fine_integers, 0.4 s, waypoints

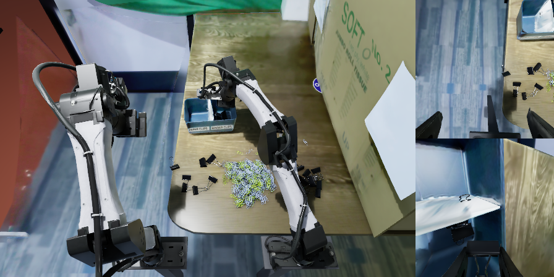R 569 3 107, 46 22 -86, 88 -2 47, 32. L 267 280 321, 48 3 -88, 3 -100 -2, 92. Camera -149 42 866, 57 2 -82, 0 -100 -2
56895,328,10653,19859,20671,7357,3212,26686,28014,32087,-30227,-419,-7680,9180

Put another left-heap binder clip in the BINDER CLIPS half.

56659,136,5315,20384,21003,6213,2806,26687,28012,32088,-30224,-417,-7702,9180
